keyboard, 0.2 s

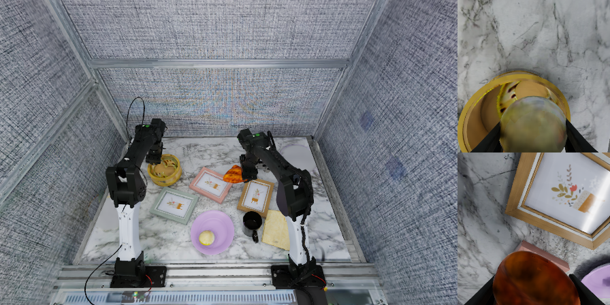R 77 773 525, -12 99 6, 6 6 -100, 74. L -377 777 621, -32 93 18, -4 -20 98, 56. Camera 896, 0 76 65, 100 0 0

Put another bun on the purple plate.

R> x34 L> w1 x36
